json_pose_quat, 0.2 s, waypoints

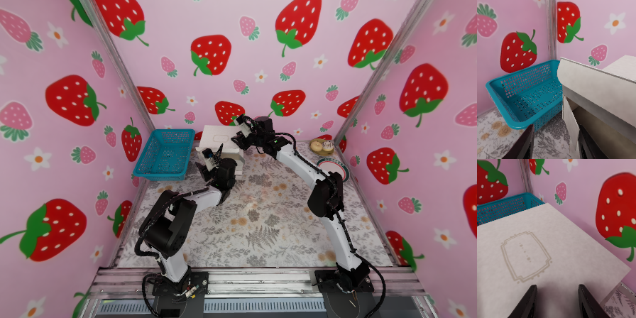R 556 95 233, 58 72 -38, 78 -63 1, 43. L 436 253 194, 71 70 -9, 70 -71 -2, 45. Camera -51 89 798, 64 -1 -77, -1 -100 0
{"right": {"position": [0.556, 0.095, 0.233], "rotation": [0.235, -0.748, -0.364, -0.504], "gripper": 0.043}, "left": {"position": [0.436, 0.253, 0.194], "rotation": [0.263, -0.685, -0.275, -0.621], "gripper": 0.045}}

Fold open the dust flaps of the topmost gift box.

{"right": {"position": [0.555, 0.096, 0.222], "rotation": [0.240, -0.752, -0.365, -0.493]}, "left": {"position": [0.430, 0.256, 0.200], "rotation": [0.257, -0.682, -0.280, -0.625]}}
